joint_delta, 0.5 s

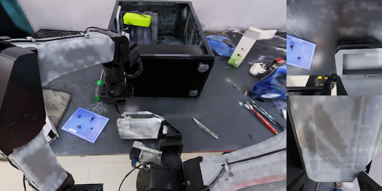R joints 88 72 13 -6 75 -25, 170 -69 84, 97 7 -24, 24 0 97, 80. L joints -30 100 78 -73 2 -27, 256 80 101, -9 1 -100, -5 -100 -1, 10. Camera -67 10 564, 63 -3 -77, -3 -100 1

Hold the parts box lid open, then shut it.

R500499500500501498490 L396594604480526378495
